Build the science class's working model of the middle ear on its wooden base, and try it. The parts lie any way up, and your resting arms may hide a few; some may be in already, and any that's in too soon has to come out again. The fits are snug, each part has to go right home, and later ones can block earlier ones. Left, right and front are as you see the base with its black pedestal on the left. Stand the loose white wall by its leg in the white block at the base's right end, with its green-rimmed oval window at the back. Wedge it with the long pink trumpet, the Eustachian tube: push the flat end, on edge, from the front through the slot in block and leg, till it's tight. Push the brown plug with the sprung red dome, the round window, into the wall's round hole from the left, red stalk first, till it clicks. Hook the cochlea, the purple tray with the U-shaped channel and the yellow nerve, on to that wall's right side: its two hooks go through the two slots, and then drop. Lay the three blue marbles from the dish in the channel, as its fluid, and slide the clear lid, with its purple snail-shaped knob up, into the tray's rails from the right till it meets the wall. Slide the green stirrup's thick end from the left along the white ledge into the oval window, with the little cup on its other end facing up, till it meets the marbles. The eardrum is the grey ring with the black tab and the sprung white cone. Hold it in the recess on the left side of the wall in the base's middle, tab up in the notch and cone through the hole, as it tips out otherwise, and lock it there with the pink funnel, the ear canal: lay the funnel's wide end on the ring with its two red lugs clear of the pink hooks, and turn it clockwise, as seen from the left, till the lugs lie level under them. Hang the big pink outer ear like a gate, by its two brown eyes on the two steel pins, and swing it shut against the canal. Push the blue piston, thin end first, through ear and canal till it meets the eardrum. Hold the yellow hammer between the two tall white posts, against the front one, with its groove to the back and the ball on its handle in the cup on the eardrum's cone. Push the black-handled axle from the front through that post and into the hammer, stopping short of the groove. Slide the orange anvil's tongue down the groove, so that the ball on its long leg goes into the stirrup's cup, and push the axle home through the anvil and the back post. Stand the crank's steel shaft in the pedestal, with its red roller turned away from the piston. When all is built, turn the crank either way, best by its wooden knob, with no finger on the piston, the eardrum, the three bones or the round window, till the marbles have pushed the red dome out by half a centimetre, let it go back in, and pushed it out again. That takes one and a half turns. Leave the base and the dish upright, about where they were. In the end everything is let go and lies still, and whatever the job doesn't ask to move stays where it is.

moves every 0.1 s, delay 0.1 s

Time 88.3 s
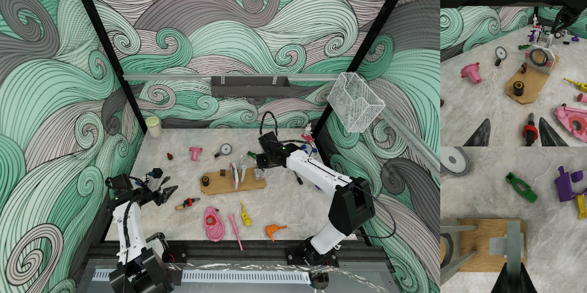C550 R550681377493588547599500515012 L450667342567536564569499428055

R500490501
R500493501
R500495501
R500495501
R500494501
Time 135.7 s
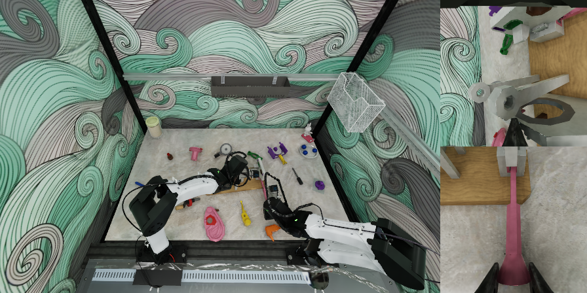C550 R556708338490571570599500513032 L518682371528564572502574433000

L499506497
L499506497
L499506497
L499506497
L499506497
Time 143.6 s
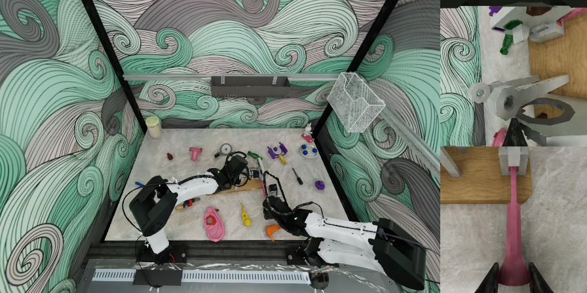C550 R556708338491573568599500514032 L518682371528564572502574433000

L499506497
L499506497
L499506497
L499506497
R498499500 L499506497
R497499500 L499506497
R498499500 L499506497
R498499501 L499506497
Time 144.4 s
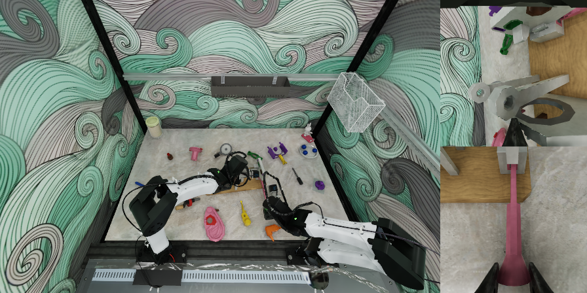C550 R556708338491573568599499514032 L518682371528564572502574433000

R498498501 L499506497
R497498501 L499506497
R497497501 L499506497
R497497501 L499506497
R497497501 L499506497
R498497501 L499506497
R498497501 L499506497
R498497501 L499506497
R498498501 L499506497
L499506497
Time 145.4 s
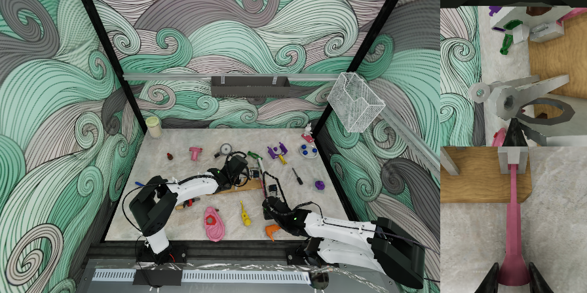C550 R556708338491573568599499514032 L518682371528564572502574433000

L499506497
L499506497
R501500501 L499506497
R501500503 L499506497
R501500504 L499506497
R500500505 L499506497
R500499505500499501490 L499506497
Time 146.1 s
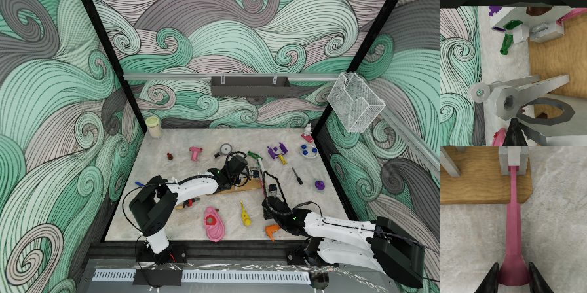C550 R556708338491573568599499513032 L518682371528564572502574433000

R499499505 L499506497
R499499505 L499506497
R499499503 L499506497
R499499503 L499506497
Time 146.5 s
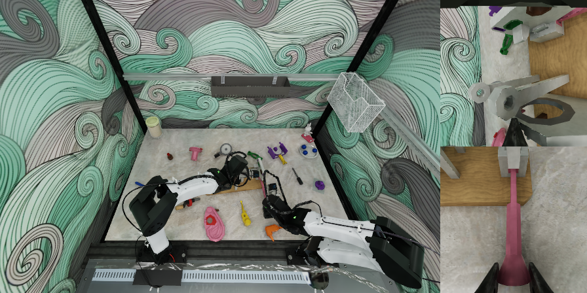C550 R556708339491573568599500514032 L518682371528564572502574433000

R499499502 L499506497
R499499502 L499506497
L499506497
L499506497
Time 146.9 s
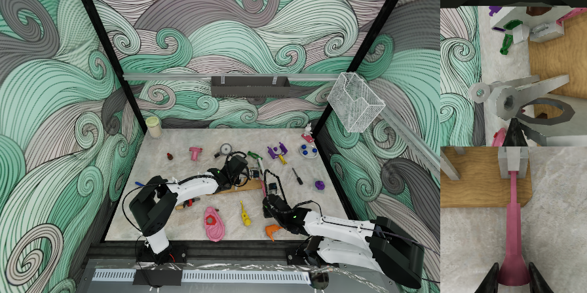C550 R556707340491573568599500514032 L518682371528564572502574433000

L499506497
L499506497
L499506497
L499506497
L499506497
L499506497
R498499507 L499506497
R496499515501499501490 L499506497
R496498520 L499506497
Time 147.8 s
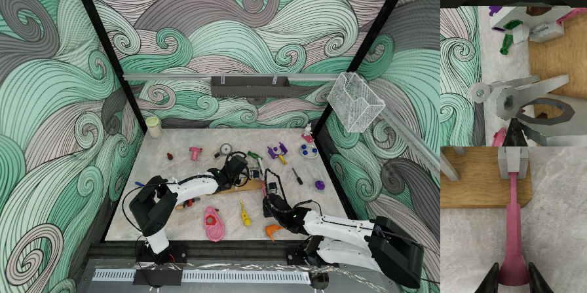C550 R555708341490573568599500514032 L518682371528564572502574433000

R496499520 L499506497
R496499520 L499506497
R496499519 L499506497
R497498514 L499506497
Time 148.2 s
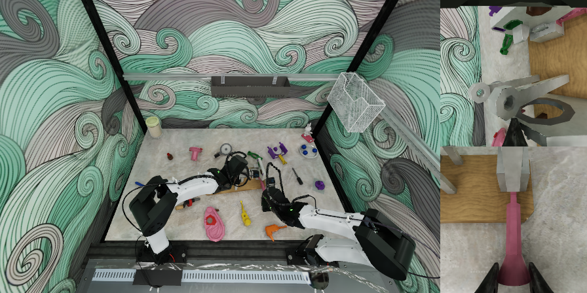C550 R555708347490573568599501514032 L518682371528564572502574433000

R498498511 L499506497
R498498510 L499506497
R497498511 L499506497
R497498511 L499506497
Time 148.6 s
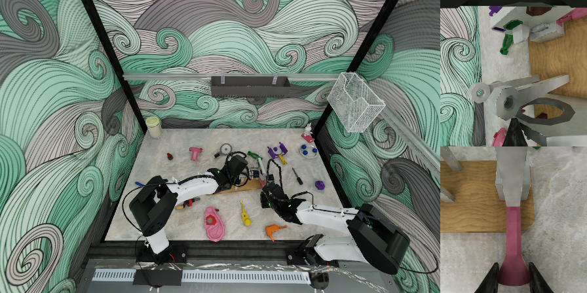C550 R554708351490573568599501515032 L518682371528564572502574433000

R498498507 L499506497
R497496507502500501490 L499506497
R496494509503501502490 L499506497
R496494509503501502490 L499506497
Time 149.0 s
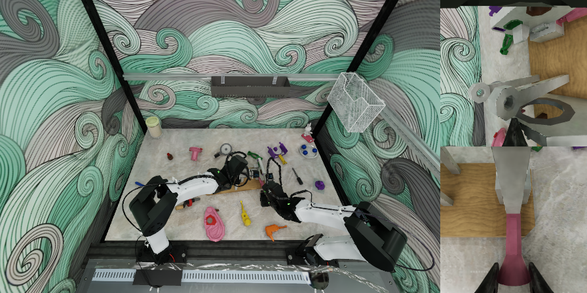C550 R554708352490573567599500515032 L518682371528564572502574433000

R497494508503501502490 L499506497
R497494508503501502490 L499506497
R497494508503501502490 L499506497
R497494508503501502490 L499506497
R497494508503501502490 L499506497
R497494508503501502490 L499506497
R497494508503501502490 L499506497
R497494508503501502490 L499506497
R497494508503501502490 L499506497
R497494508503501502490 L499506497
R497494508503501502490 L499506497
R497494508503501502490 L499506497
R497495506502500501490 L499506497
R498495504 L499506497
R498495504 L499506497
R499495505504500502490 L499506497
R498496504504500502490 L499506497
R497496504505500502490 L499506497
R496496504504501502490 L499506497
R496496504504502502490 L499506497
R497495504503502502490 L499506497
R500495505502503501490 L499506497
R500495505502502501490 L499506497
R500495505502500501490 L499506497
R498495504 L499506497
R497496504503500502490 L499506497
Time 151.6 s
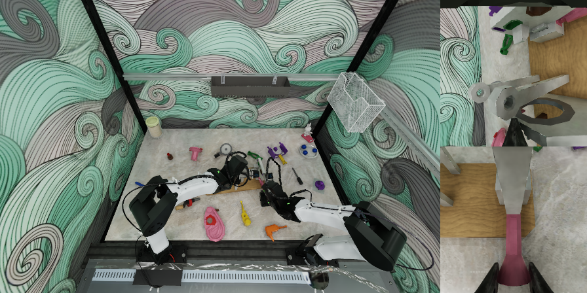C550 R554708352490573567599500515032 L518682371528564572502574433000

R497496504503501502490 L499506497
R497496504503501502490 L499506497
R497496504503501502490 L499506497
R497496504503501502490 L499506497
R497496504503501502490 L499506497
R497496504503501502490 L499506497
R497496504503501501490 L499506497
R498496504503501501490 L499506497
R499496504503501501490 L499506497
R499496504503501501490 L499506497
R499496504503501501490 L499506497
R499496504503500501490 L499506497
R499496504503501501490 L499506497
R500495505503500501490 L499506497
R501494506503499502490 L499506497
R500496505504499502490 L499506497
R497497504505499502490 L499506497
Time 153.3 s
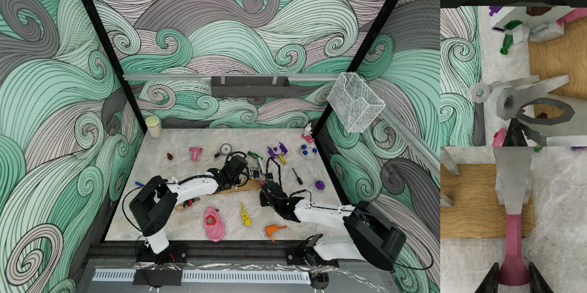C550 R554708352490573568599500514032 L518682371528564572502574433000

R496497503505501502490 L499506497
R495497503503502501490 L499506497
R496495504501503501490 L499506497
R498493505500503502490 L499506497
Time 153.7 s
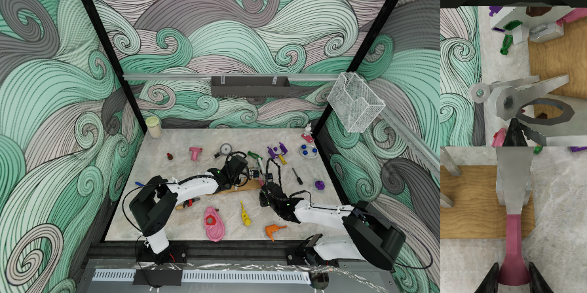C550 R554708352491572569599499514032 L518682371528564572502574433000

R500493505499501502490 L499506497
R500493505499499501490 L499506497
R501494505500498501490 L499506497
R501495505502497502490 L499506497
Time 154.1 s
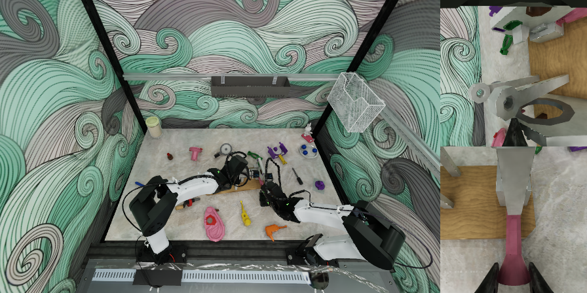C550 R554708352491572569599500513032 L518682371528564572502574433000

R499495503502498501490 L499506497
R497496502502500501490 L499506497
R497496502 L499506497
R497496502 L499506497
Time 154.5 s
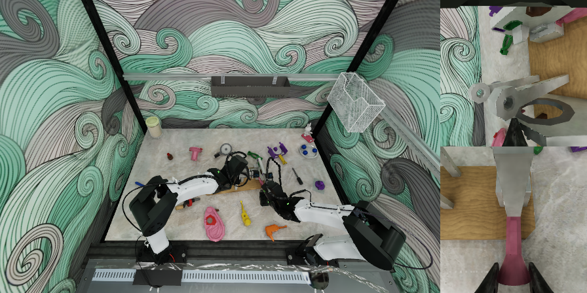C550 R554708353490572569599500514032 L518682371528564572502574433000

R499496503 L499506497
R499496503 L499506497
R499496503 L499506497
R499496503 L499506497
R499496503 L499506497
R499496503 L499506497
R499496503 L499506497
R499496503 L499506497
R499496503 L499506497
R499496502 L499506497
R499496502 L499506497
R499496502 L499506497
R499497502 L499506497
R499497502 L499506497
R499497502 L499506497
R499497502 L499506497
R499497502 L499506497
R499497502 L499506497
R500497502 L499506497
R499497502 L499506497
R499497502 L499506497
R499497501 L499506497
R500498502 L499506497
R500498502 L499506497
R499498501 L499506497
R498498501 L499506497
R499499500 L499506497
R501500500 L499506497
L499506497
L499506497
R500500500500500500528 L499506497
R500500500500500500528 L499506497
R500500499500500500524 L499506497
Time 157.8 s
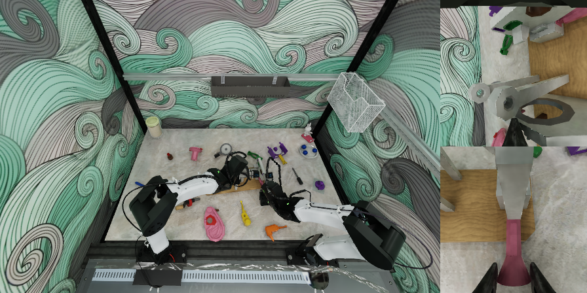C550 R553705355490569572599502513047 L518682371528564572502574433000

R506516487492498496500 L499506497
R511528479488497493500 L499506497
R511530479487497492500 L499506497
R510529479487497492500 L499506497
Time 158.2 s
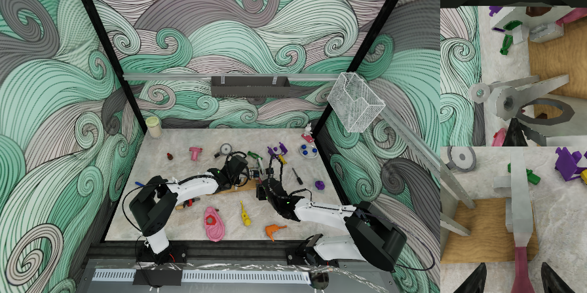C550 R551700358488563577599505512059 L518682371528564572502574433000

R509524482489498493500 L499506497
R508519486491499494500 L499506497
R507515490493499495500 L499506497
R505509494496500497500 L499506497
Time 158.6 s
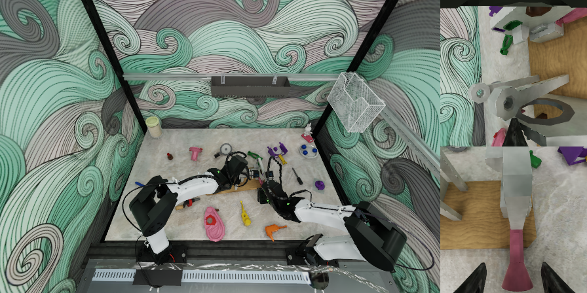C550 R553706354489569571599502513059 L518682371528564572502574433000

R503506497 L499506497
R501503499 L499506497
L499506497
L499506497
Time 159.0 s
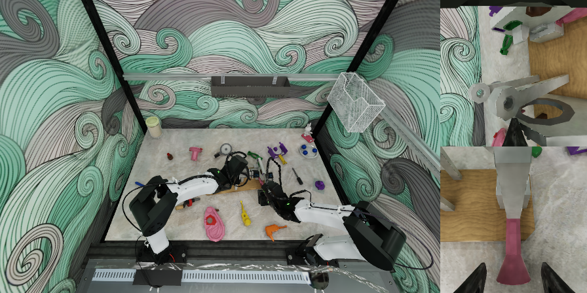C550 R554707353490571569599500513059 L518682371528564572502574433000

R500498501 L499506497
R500498501 L499506497
R500498502 L499506497
R500498502 L499506497
R500498501 L499506497
R499498501 L499506497
R500498501 L499506497
R500498501 L499506497
R502496495499500499500 L498496497
R505494488498500498500 L498487497498500502500
R505489484 L499478497
R505485482 L499469499500499500500
R504482482500501500500 L499470502503499498500
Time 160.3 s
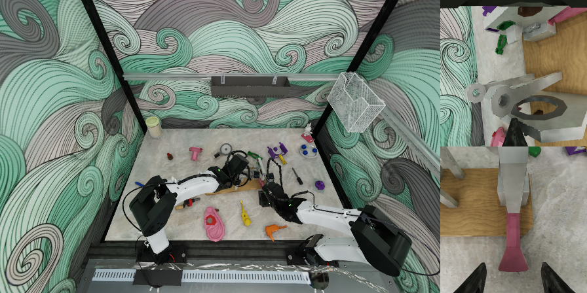C550 R554704350490571569599500514059 L518682369526570567497570428000

R504480482 L499470506505498496500
R506487485495495498500 L491470515507496487500
R508494488490490495500 L482470521507494479500
R507498490487485494500 L471474524507493474500
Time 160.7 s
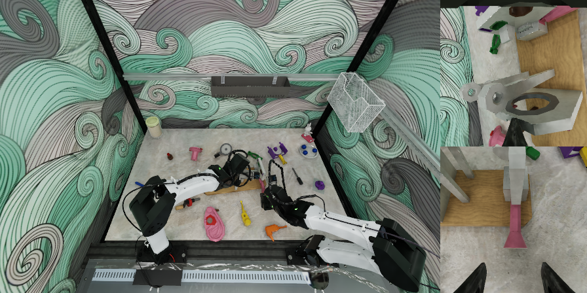C550 R556700345489573568599500516059 L518682368530571564499568426000

R503499489486482494500 L460478526506490474500
R499499488487482495500 L463478525507490476500
R500493490489481498500 L470468526510491475514
R503488492490480501500 L475455530514491473508
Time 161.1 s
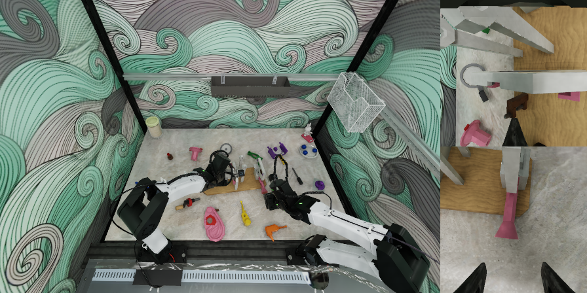C550 R558701343485582556596498528059 L502693370531574559515558420003

R505484494491481503500 L474450533516491473505
R503480493493478506500 L471453534516490474506
R501478491494476508500 L469457533516491475510
R501477489495476509500 L469458532516491476506
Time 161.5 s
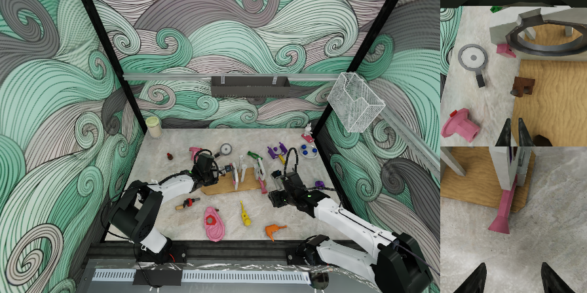C550 R564697344477585548592503539059 L490695373537571560533550420015

R500474489498476510500 L468457532516491477510
R500471489501477512500 L467456533517491478510
R500471490503478513500 L466456534518491479506
R499470491506480513500 L465460533517490481511
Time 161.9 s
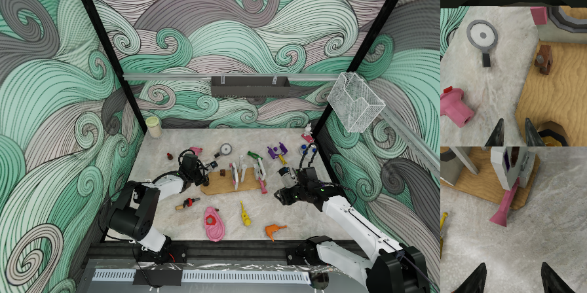C550 R569691343463583543585512551059 L478698377542566562550540423025

R498469491509481514500 L464464532516490482510
R498468492511482514500 L462469532515490484505
R495473493509485511500 L472468528515493488500
R494473494510486511500 L471469528515493490510
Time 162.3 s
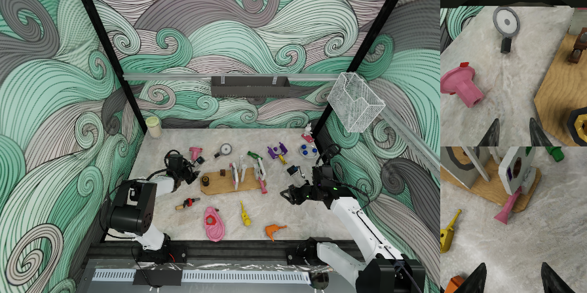C550 R573686343452576544579515559059 L467700381545562565564529428035

R496472494512487511500 L468470528515492489510
R500469495514488512500 L457475530514490489506
R497473496512490510500 L465473527514491492500
R496473495513490509500 L466472526514492493505
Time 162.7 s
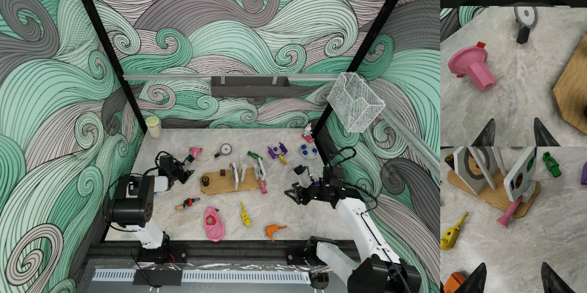C550 R575681343445568548575515565059 L457704383546559567573518434044

R497472495514490509500 L464472528514492492505
R500471495516491510500 L455476530513490491500
R497475495513492509500 L462472529514491495500
R497475494513493508500 L463467532516491495500
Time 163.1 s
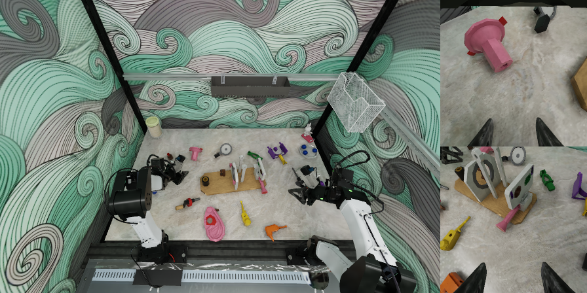C550 R578677343440559554572511568059 L448709384547558567580505440049

R498476494513494508500 L460465535517491495500
R503476494514496509500 L450470537516489494500
R498480494511495508500 L457470533516491497500
R496482493510495508500 L460469531516492498500
